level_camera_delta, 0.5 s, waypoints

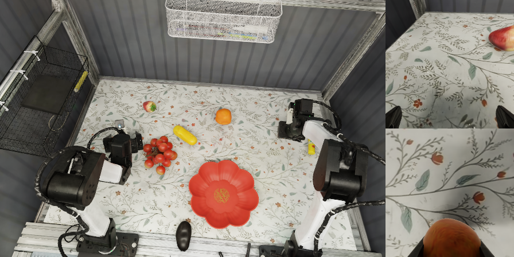R 404 865 528, 7 90 43, 99 0 -15, 45. L -277 847 500, -24 42 87, 97 10 21, 96. Camera 905, 1 84 54, 100 -1 0

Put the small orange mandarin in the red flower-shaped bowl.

R411376434505505499493
